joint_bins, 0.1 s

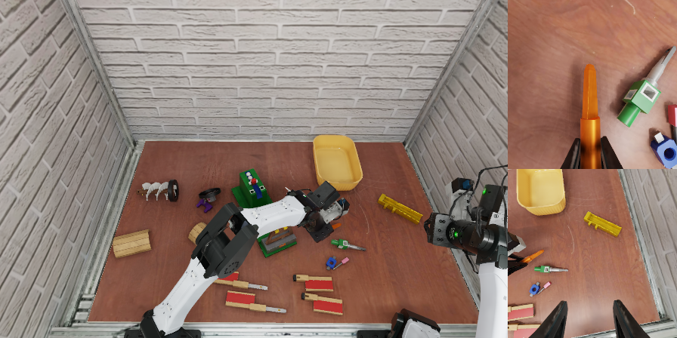R joints -24 50 70 -72 -8 -11, 204 -367 280, 60 -11 -79, -17 -98 1, 46. L joints -53 135 108 -37 7 9, 317 -153 40, 15 -42 -89, -90 -44 5, 17. Camera -131 70 901, 63 0 -77, 0 -100 0

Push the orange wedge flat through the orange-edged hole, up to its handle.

128 128 128 128 128 128 124 123 121 119 134 121 112 29
